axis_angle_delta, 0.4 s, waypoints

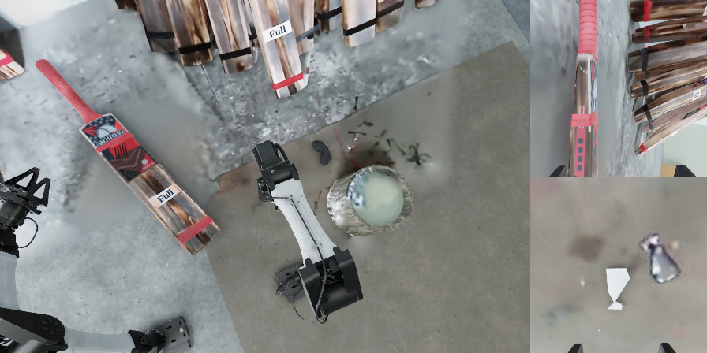R 262 -254 80, -1 0 -100, -32 -95 0, 46. L 544 330 167, 72 -61 -32, 15 -31 94, 65. Camera 176 -181 947, 16 -7 -98, -39 -92 0

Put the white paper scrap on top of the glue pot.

right position: 1.0 -0.2 -6.1; rotation: -0.28 -0.57 0.78 0.3; gripper: 4.5
left position: 0.0 0.0 0.0; rotation: 0.84 0.54 0.08 0.1; gripper: 6.5
